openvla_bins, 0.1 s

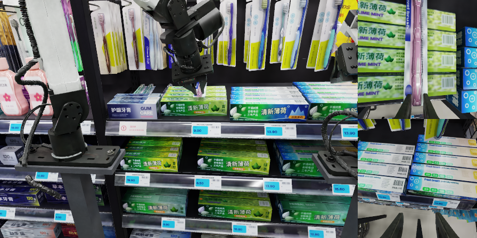R 364 -90 552, 4 29 96, 100 -3 -4, 42. L 55 -80 697, 27 59 76, 96 -19 -19, 16. Camera 281, -5 -92 -40

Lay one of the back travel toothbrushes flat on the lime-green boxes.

128 128 128 128 128 128 113 128 128 128 128 128 128 29
